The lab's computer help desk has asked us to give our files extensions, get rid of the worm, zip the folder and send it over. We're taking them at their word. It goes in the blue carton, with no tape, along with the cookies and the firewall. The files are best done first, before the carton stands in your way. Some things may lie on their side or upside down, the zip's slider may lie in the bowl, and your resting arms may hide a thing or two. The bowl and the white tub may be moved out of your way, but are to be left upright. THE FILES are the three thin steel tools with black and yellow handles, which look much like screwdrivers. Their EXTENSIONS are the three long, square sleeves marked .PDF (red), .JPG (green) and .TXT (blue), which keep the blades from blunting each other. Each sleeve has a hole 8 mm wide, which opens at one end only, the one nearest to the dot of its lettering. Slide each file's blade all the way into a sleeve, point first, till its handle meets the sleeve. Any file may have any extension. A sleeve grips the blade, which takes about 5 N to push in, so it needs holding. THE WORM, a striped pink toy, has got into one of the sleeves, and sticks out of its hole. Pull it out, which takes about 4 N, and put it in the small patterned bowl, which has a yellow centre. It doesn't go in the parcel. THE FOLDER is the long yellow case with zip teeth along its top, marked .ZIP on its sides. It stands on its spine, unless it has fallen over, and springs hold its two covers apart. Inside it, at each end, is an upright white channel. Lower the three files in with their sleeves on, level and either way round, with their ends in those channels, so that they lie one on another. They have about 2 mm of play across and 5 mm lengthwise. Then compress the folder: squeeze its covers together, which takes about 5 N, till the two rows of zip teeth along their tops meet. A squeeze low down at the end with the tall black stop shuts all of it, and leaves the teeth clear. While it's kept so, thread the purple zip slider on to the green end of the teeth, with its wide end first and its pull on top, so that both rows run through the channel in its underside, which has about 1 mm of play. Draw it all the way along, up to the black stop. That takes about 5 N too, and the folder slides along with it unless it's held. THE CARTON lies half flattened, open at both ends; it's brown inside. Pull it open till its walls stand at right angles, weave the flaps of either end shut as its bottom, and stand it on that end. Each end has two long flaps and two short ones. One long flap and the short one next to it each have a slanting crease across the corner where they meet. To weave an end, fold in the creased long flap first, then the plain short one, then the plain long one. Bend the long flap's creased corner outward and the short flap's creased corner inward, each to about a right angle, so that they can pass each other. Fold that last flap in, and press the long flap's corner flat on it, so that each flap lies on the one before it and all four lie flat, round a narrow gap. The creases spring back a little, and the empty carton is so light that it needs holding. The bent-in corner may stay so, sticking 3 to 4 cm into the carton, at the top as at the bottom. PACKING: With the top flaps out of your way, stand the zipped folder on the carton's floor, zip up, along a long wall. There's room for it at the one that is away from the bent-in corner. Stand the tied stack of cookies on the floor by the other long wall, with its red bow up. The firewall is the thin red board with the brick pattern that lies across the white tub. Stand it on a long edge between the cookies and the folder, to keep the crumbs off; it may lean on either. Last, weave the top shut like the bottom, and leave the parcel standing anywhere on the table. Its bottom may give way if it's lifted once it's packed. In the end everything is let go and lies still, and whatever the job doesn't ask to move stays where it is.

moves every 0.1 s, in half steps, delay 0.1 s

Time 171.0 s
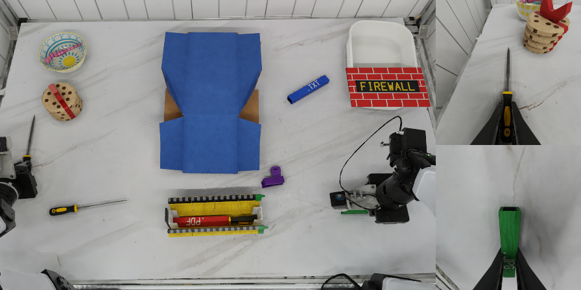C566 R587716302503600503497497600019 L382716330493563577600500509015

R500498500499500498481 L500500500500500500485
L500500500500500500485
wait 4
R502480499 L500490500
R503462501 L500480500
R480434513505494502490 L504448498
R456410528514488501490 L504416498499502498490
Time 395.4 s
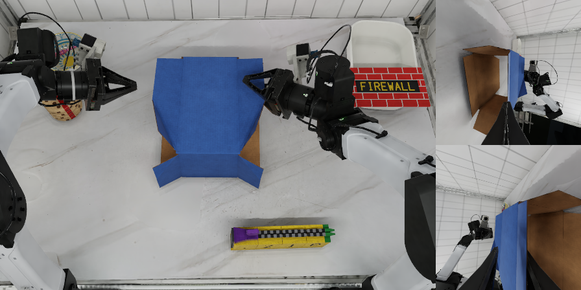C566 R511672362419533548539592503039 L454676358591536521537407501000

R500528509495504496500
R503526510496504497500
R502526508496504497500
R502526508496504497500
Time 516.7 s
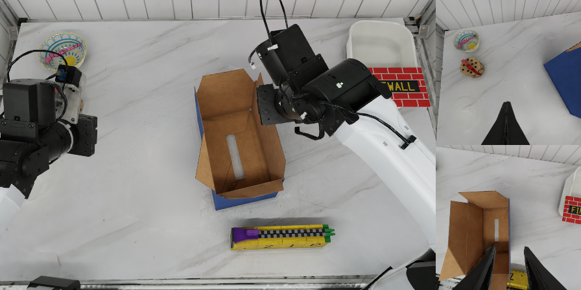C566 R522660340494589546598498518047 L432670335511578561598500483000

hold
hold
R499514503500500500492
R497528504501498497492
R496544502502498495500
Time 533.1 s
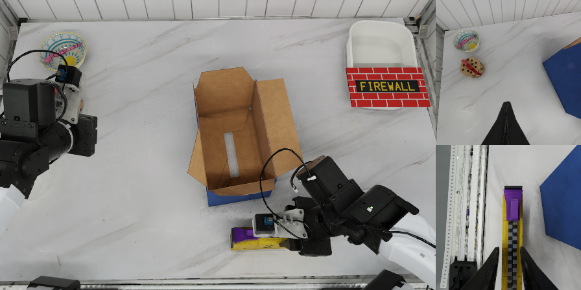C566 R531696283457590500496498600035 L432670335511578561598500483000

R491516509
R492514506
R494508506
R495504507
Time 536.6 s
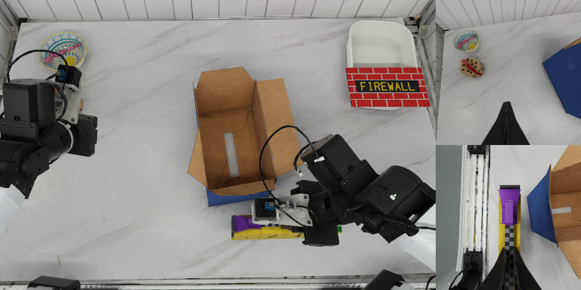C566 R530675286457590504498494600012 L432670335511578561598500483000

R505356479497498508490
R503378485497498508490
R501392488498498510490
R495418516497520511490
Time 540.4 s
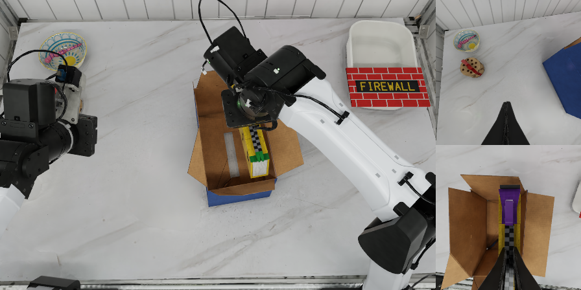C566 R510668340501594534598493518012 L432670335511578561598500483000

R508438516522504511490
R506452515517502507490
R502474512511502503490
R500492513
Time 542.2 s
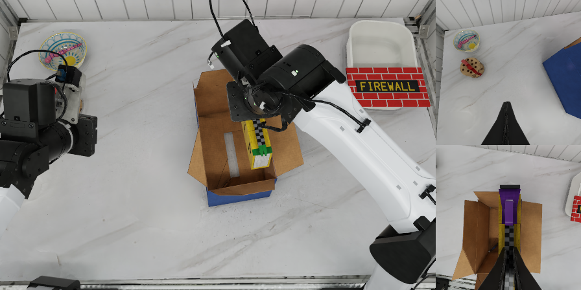C566 R511660341498590543599495515012 L432670335511578561598500483000

R490568512501506497490
R491570509
R487566509
R484560508507500501490
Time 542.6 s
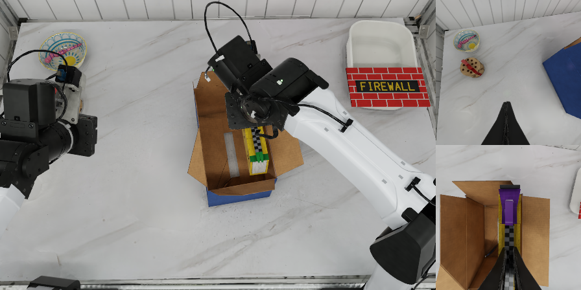C566 R511670342502591540599493513012 L432670335511578561598500483000

R483552511510500502490
R483550511509500500490
R487548509510500497490
R489546510510500493490
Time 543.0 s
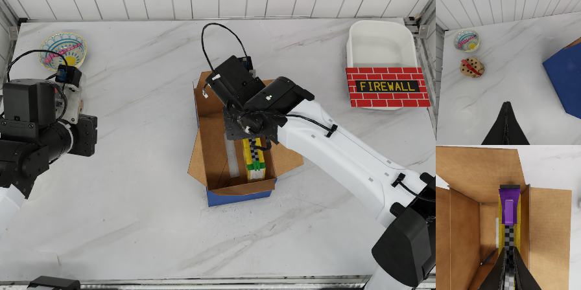C566 R511681342503591540599491513012 L432670335511578561598500483000

R493550508508500489490
R496552509507502487490
R497546508505502488490
R506546508502502490490
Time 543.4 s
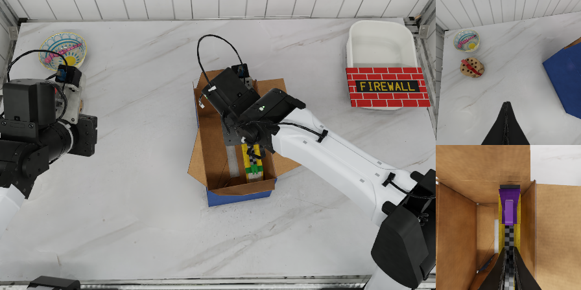C566 R510687342505590544598488513012 L432670335511578561598500483000

R515548508500502491490
R522550507498500492490
R523544506498500492490
R520530508
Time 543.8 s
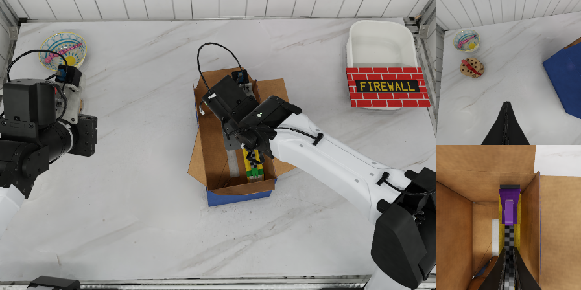C566 R512692342507589544598486513012 L432670335511578561598500483000

R515524510
R510524511
R510524506
R510524506
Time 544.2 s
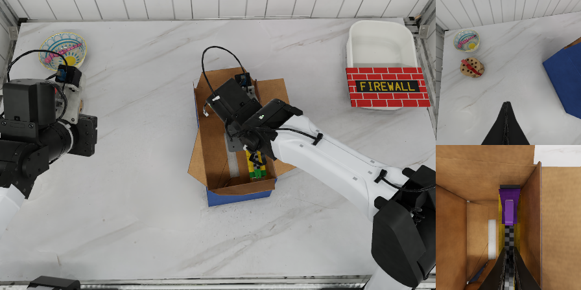C566 R513694342508589544598485512012 L432670335511578561598500483000

R509524504
R507520505
R507518505
R509516504
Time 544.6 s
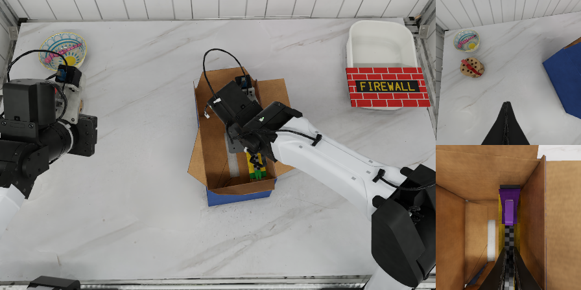C566 R513696342508589545598485512012 L432670335511578561598500483000

R508516503
R510516502
R510514502
R508514503
R508514503
R508514503
R508514503
R508514503
R508514503
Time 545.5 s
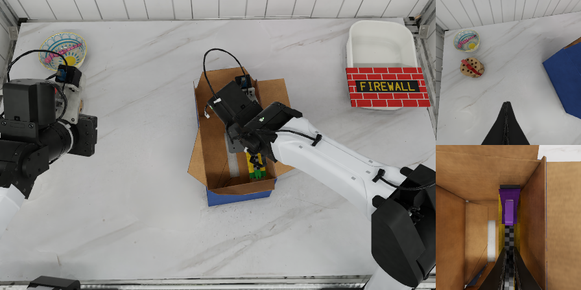C566 R513696343508589545598485513012 L432670335511578561598500483000

R507514501
R507512501
R504510500
R504510500
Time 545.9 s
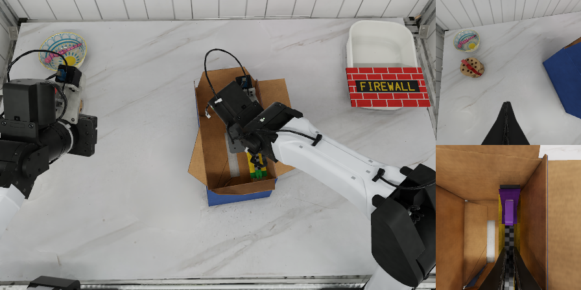C566 R514697343508589545598485513012 L432670335511578561598500483000

R504510500
R504510500
R504508500
R504508500
R504508500
R504508500
R504508500
R504508500
R503508501
R502508499
R502504499
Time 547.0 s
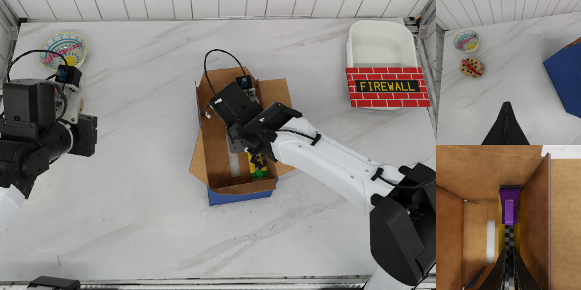C566 R514697343509589545598484513012 L432670335511578561598500483000

hold
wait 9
R501502497500500500514 L489506513500492500540
R499502498500500500512 L476510524500484500540
R499502498500500500510 L458520545500470500524
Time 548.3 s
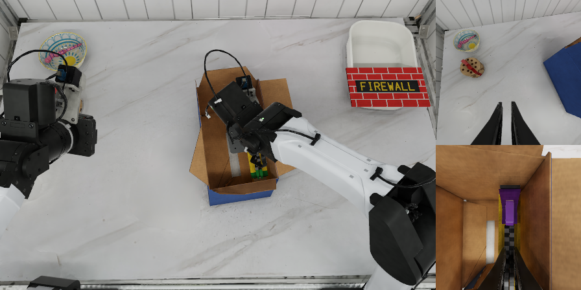C566 R514697343509589545598484512013 L432670335511578561599499483015

R494504494 L441524563500458500500
R494506494 L428524574503448501500
R494506492 L425514580507446501500
R494492494 L424506583510444502500
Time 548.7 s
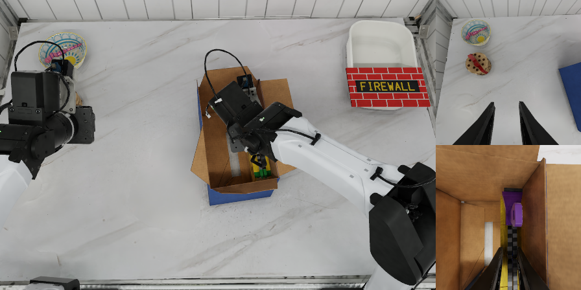C566 R515697344511588546598482511024 L426677342500581558600500501039

R494480494 L422504584513444502500
R494462494 L421506582511442503500
R493444495 L419510579510442502500
R488426490 L419510574510442502500
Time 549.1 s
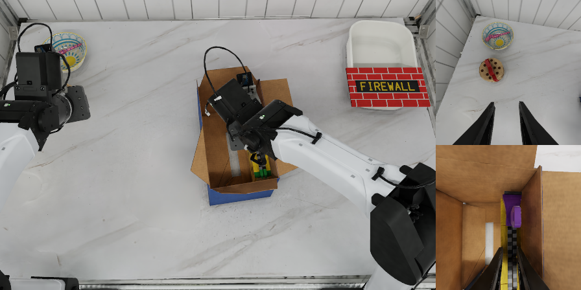C566 R514694345510588547598483511024 L417681353485581557597501526039

R490414485494498501500 L420510572508442503500
R497408477493498499500 L428510561508448503500
R506412472490498498500 L437508552506454503500
R541434462490502498500 L449506532504464503500
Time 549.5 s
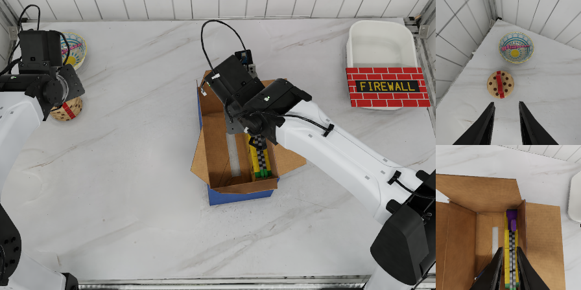C566 R512679347508586550598485510024 L409684364471579553588500548039

R572448457493504499500 L459502521504472503500
R608462452496506500500 L470502507501482502500
R631464456500506504500 L477504499499486503500
R632476459504504507500 L480504497497490504500
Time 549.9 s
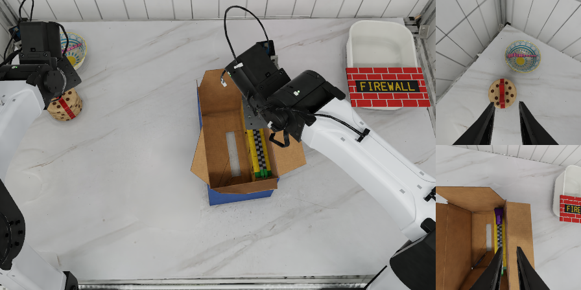C566 R524670344511586550599484506024 L406684367466578552582498557039

R622488465506502511500 L481506499497492504500
R611498471507498512500 L483506498497492504500
R605502476507496514500 L483506498497492504500
R602504480508494516500 L483506498497494504500
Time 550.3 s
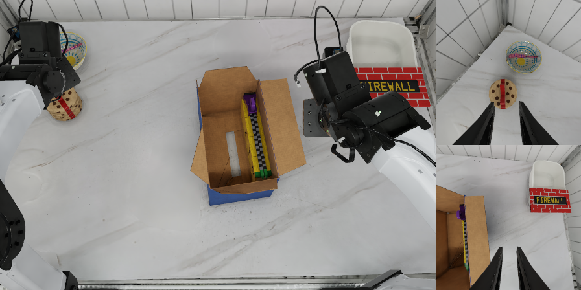C566 R550668339515584553599485496024 L406684367465578552582498558039

R599506482510494515500 L483506498497494504500
R585510485510490515500 L484506499497494504500
R570514488510488515500 L484506499497494504500
R546514494510484515500 L484506499497494504500
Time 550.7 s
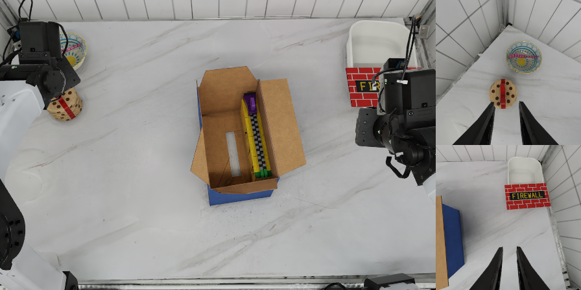C566 R572669336516582555599489487024 L405684367465578552582498558039

R532514497509484513500 L484506499497494504500
R510508502509482513500 L484506499497494504500
R495504503508482511500 L486504499496494502500
R482498505508482511500 L490502498
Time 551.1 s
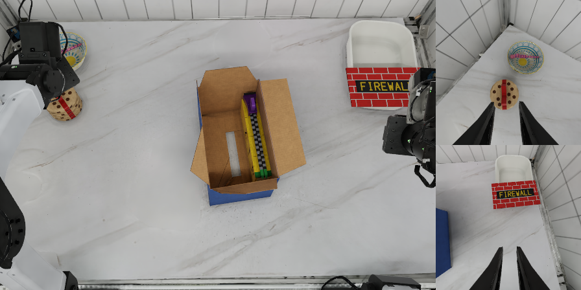C566 R583671334515581557599491486024 L404684367464578551581499559039

R475498504506484511500 L495500498
R475498504506486511500
R474500502503488510500
R476500501503490510500
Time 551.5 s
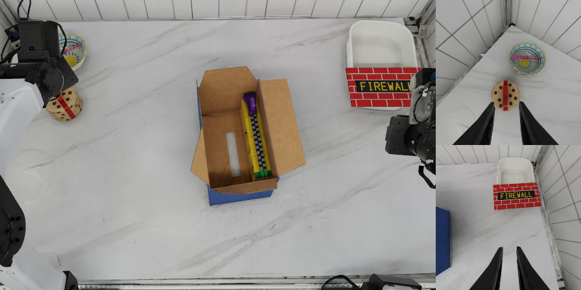C566 R583671335513580559599492489024 L404684367463578550580499560039

R478500501503490510500
R476500501503490510500
R478500501503490510500
R478500501503492510500
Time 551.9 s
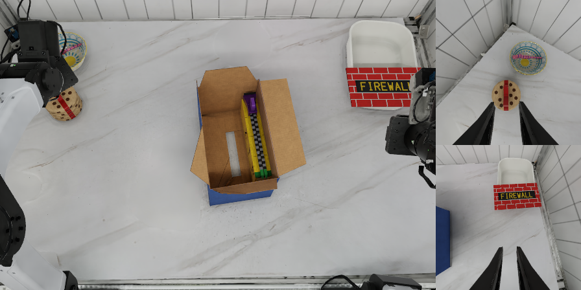C566 R583671335513580559599492489024 L404685367463578550580500560039

R478500501503492510500
R478500501503492510500
R478500501503492510500
R478500501503492510500
R479500500502492508500
R484500499501494506500
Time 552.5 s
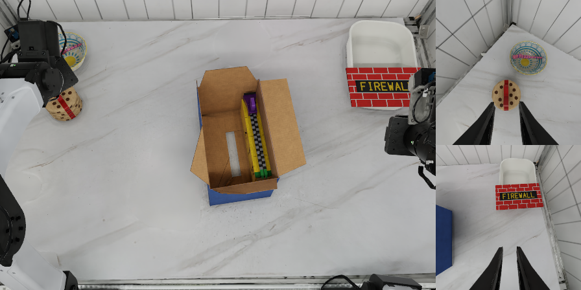C566 R583671335511580559599493490024 L404685367463578550580500560039

R489500501
R494502501
R496502500
R496502500
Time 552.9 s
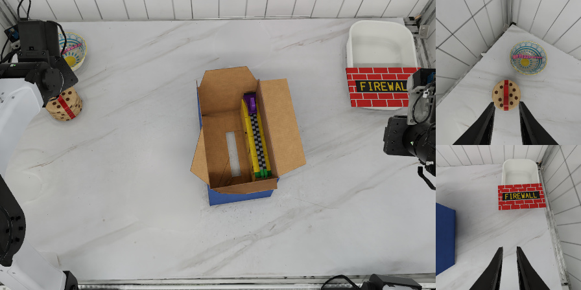C566 R581671335509580560600495492024 L404685367463578550580500560039

R496502500
R496500500
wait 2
L497514504
L494528506
L491546509
L490558507
L493554504
L496548505
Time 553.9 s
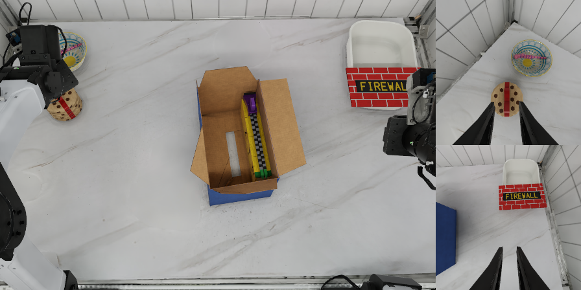C566 R581671335508580560600496492024 L402690368462579549579500561039

L499536507
L501530506503502501500
L502532504
L503532501
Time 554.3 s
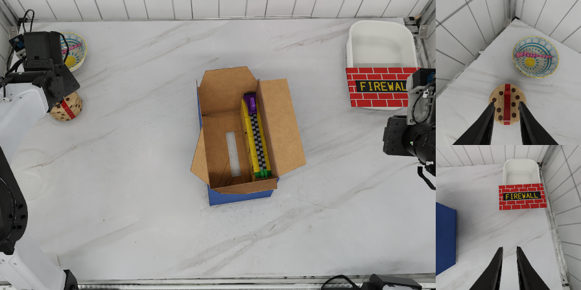C566 R581671335508580560600496493024 L401694369462578549578499562039

L502532499
L501528497
L501528497
L501528497
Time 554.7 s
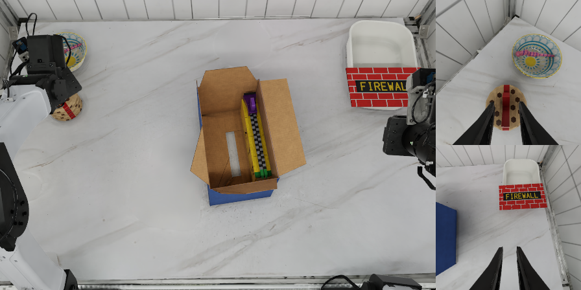C566 R581671335508580560600496493024 L401697370462578550578499562039

L500526496
L502522495
L502518495
L503516494
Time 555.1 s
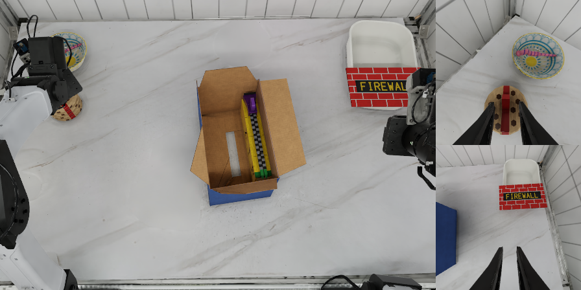C566 R581671335508580560600496493024 L401698370461578550578499562039

L503516492
L503516492
L503516492
L503516492
L503516492
L503516492
L503514492
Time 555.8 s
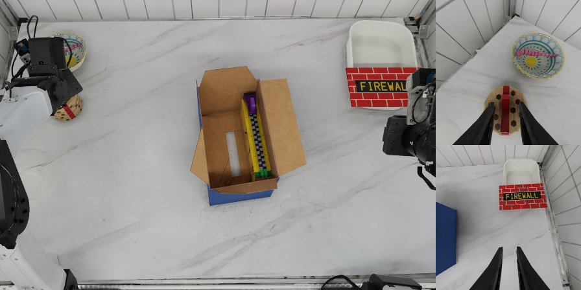C566 R581671335508580560600496493024 L401699370461577550578499562039

L503508496
hold
hold
hold
